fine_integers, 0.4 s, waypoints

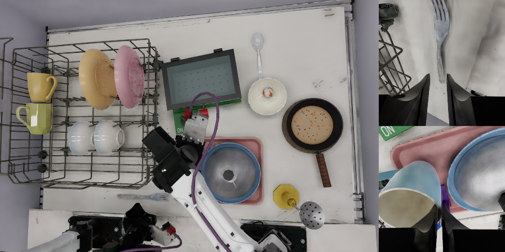R 248 -68 128, 19 -4 -98, -26 -97 -1, 5. L 80 119 69, 45 -8 -89, -89 -2 -45, 21. Camera 288 -206 876, 8 19 -98, 0 -98 -19
24778,-6836,12808,30840,-4029,3023,462,7962,11907,6881,-19952,19871,-5573,2147

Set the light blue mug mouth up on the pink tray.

24989,-6725,10633,31078,-4103,3246,0,7962,11920,6849,-19935,19868,-5541,2054
